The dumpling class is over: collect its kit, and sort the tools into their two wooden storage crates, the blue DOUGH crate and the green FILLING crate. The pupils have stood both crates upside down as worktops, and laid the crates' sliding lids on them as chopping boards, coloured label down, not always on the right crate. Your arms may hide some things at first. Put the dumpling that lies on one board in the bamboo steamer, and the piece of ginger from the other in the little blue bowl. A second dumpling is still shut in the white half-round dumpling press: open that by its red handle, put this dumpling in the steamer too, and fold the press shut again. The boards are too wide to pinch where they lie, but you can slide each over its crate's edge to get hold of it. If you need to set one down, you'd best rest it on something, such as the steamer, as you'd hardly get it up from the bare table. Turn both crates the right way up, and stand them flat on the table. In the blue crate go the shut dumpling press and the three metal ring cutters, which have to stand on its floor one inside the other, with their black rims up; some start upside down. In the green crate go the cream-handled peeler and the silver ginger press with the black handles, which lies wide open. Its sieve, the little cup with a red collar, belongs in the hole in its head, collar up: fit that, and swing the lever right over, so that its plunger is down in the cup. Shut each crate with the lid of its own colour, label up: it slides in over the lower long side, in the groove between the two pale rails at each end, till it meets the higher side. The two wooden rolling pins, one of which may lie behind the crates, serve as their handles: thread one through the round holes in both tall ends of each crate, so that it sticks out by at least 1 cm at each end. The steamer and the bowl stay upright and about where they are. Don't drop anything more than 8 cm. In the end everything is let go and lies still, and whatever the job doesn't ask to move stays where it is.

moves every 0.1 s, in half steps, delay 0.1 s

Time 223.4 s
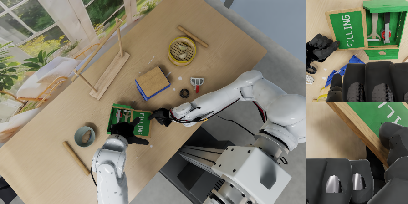C579 R498771282400495505505400500006e613710310 L483717256549582471468548581088e480685160

R486498499
R480498503
R475498508502500502498
R475498508
R474498506
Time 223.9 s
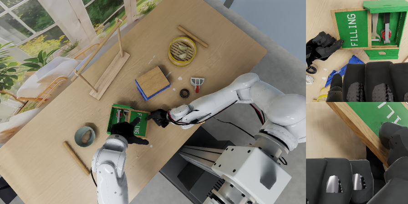C579 R493771283400494507506400499006e610712308 L483717256549582471468548581088e480685160

R470498506500500502498e483508487
R467496508e481508487
R467498510
R478498507
R480498507
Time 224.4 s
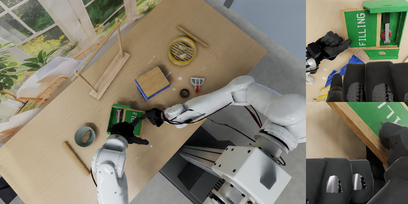C579 R486771284400493507507400499006e605713306 L483717256549582471468548581088e480685160

R478498505
R478496507
R486498505
R488498505
R486498505
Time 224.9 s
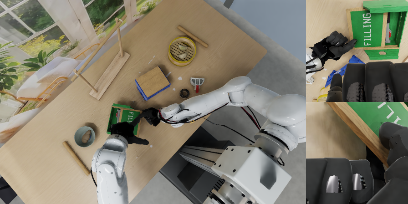C579 R483771284400493507507400499006e601713305 L483717256549582471468548581088e480685160

R484496505
R484498505
R486498503
R492498503
R496496502
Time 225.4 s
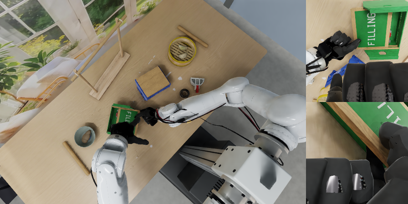C579 R480771285400493507507400499006e599713304 L483717256549582471468548581088e480685160

R498496502
R498498502
R498498502
R498496502
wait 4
R500500500500500502525
R500500500500500502525
R500500500500500500513
hold
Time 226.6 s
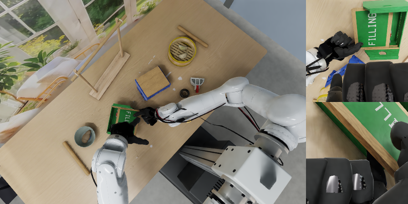C579 R479770285401492507508400499023e600713305 L483717256549582471468548581088e480685160

hold
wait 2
R528502496
R555502491
R555502487
R541496485
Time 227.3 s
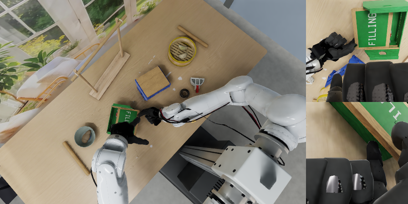C579 R487770284401493507507400499023e604713306 L483717256549582471468548581088e480685160

R519482477
R508474470
R494468468
R492472469
R479484483
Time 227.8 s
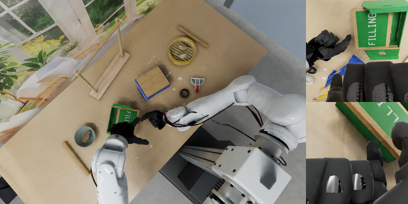C579 R489765278401493507507400500023e606713306 L483717256549582471468548581088e480685160

R468492496
R466498506
R467500508e477506485
R472500506e481506485
R486502505
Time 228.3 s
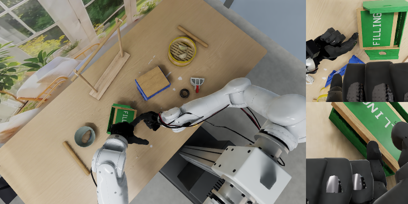C579 R481763278401492507508400500023e601714304 L483717256549582471468548581088e480685160

R490504503
R486504505
R484504505
R486504505
R488504505
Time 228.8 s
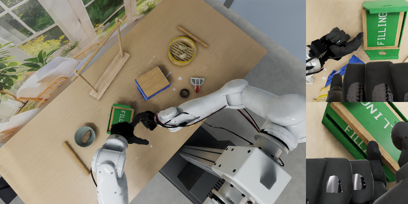C579 R478763278401492507508400500023e598714302 L483717256549582471468548581088e480685160

R490504505
R494504504
R498506502
R500506502
R502504502
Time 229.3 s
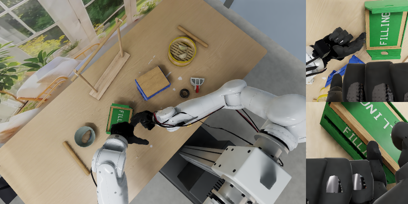C579 R476763279401492507508400500023e598713303 L483717256549582471468548581088e480686160

R502504502
R502504502
R502506502
R502506502
R526490502502500500500 L498502504501490486500
R550476501504498500500 L494506508502478474500
R552454503510490503508 L488512507502474472500
R542440509514482503508 L492510507504478474500
R525452510510486503500 L494508506503484482500
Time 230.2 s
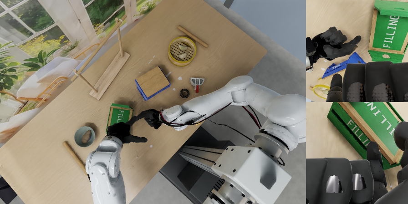C579 R486756281400492500508401494030e605711308 L482718258567572481465553577088e481687159

R523450513512488505509 L494508504501486484500
R529444516516484505508 L494506504501484482500
R533434522518480505500 L492508505501482480500
R519458511510488503500 L496506504501490488500
R519458513510488503509e525482518 L496506504501488488500
